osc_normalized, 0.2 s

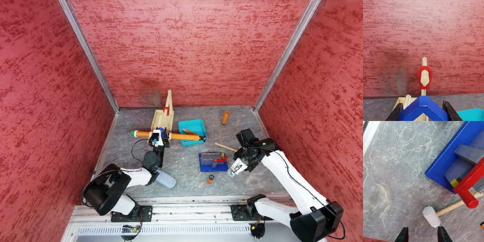R 195 -247 167, 17 2 -99, 76 64 14, 32. L 353 158 250, 97 -7 24, -8 -100 2, 42. Camera -116 51 888, 64 0 -77, -1 -100 0

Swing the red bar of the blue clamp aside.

[0.000, 0.000, 0.000, 0.000, 0.000, 0.000, 0.31, 0.030, -0.006, 0.004, 0.000, 0.000, 0.000, 1.00]
